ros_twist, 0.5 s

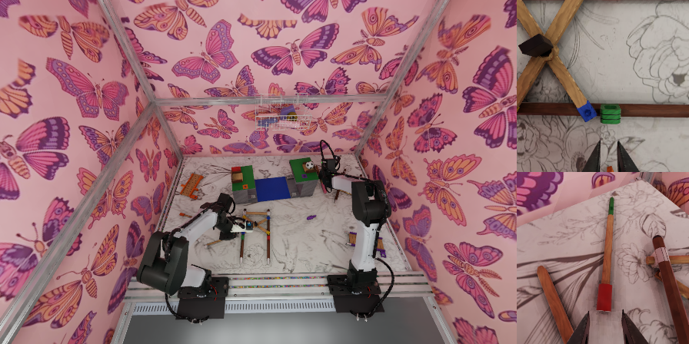R 543 -336 52, 67 -40 -62, -50 -86 0, 28. L 201 178 47, -2 -35 -94, -100 6 0, 14. Camera -121 73 886, 64 0 -77, -2 -100 -1

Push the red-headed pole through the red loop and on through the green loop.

right_twist: {linear: {x: 0.001, y: 0.000, z: 0.000}, angular: {x: 0.00, y: -0.01, z: 0.00}}
right_gripper: {position: 0.030}
left_twist: {linear: {x: 0.000, y: 0.000, z: 0.000}, angular: {x: 0.00, y: 0.00, z: 0.00}}
left_gripper: {position: 0.014}
